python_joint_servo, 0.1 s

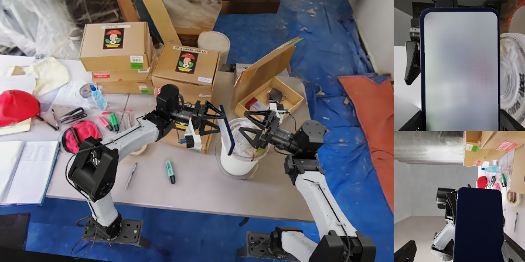R joints 3 70 45 24 -64 89, 315 -131 316, 39 92 0, 0 0 -100, 89. L joints -28 104 73 27 71 91, 327 -53 284, -16 -99 -3, -5 4 -100, 75. Camera -81 -5 916, 50 3 -86, 9 -100 2
right.servo_j([0.054, 1.215, 0.786, 0.418, -1.113, 1.561])
right.gripper.move(0.089)
left.servo_j([-0.488, 1.819, 1.273, 0.468, 1.241, 1.588])
left.gripper.move(0.075)

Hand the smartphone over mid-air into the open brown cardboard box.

right.servo_j([0.059, 1.205, 0.767, 0.445, -1.153, 1.561])
right.gripper.move(0.090)
left.servo_j([-0.477, 1.809, 1.300, 0.538, 1.245, 1.551])
left.gripper.move(0.062)
